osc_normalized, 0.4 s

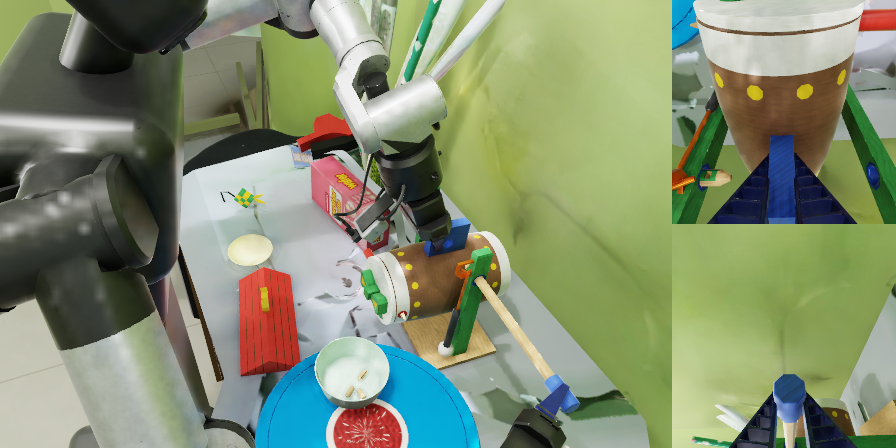R 531 -298 212, 83 55 0, 0 0 -100, 22. L 454 -1 221, 28 3 -96, -14 99 -1, 18. Camera 169 -611 851, 14 73 -67, 98 -19 0

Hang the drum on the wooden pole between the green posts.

[0.000, 0.000, 0.000, 0.000, 0.000, 0.000, 1.00, 0.028, 0.002, -0.016, 0.000, -0.021, -0.005, 1.00]
